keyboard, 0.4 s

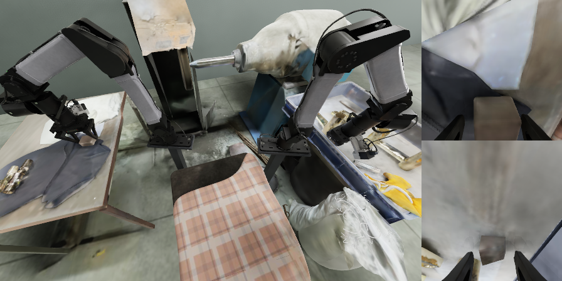R 498 537 403, -2 98 21, -93 6 -37, 49. L -516 433 379, -1 100 0, 97 1 24, 65. Camera 559, -4 78 62, 100 5 0

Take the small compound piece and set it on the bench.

R> f9 j3 x1
